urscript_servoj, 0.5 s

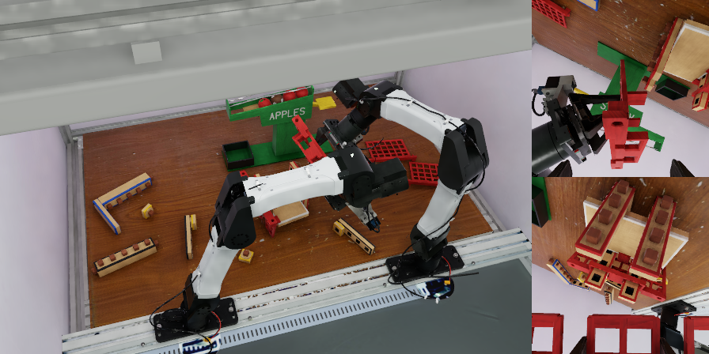R joints 25 87 80 -61 -33 96, 271 -88 209, 7 61 -79, -90 -30 -31, 47. L joints -90 110 116 -83 -48 73, 122 -82 270, 74 -16 -65, -18 89 -42, 62. Camera -598 311 1164, 65 -19 -74, -27 -96 1
servoj([0.4379, 1.5183, 1.3936, -1.0703, -0.5793, 1.6693]) # right
rq_move(123) # right
servoj([-1.5736, 1.9141, 2.0232, -1.4527, -0.8382, 1.2820]) # left
rq_move(80) # left

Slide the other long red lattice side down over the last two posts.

servoj([0.4522, 1.5363, 1.3701, -1.0675, -0.5884, 1.6857]) # right
rq_move(250) # right
servoj([-1.5841, 1.9286, 2.0383, -1.4912, -0.8634, 1.2916]) # left
rq_move(81) # left
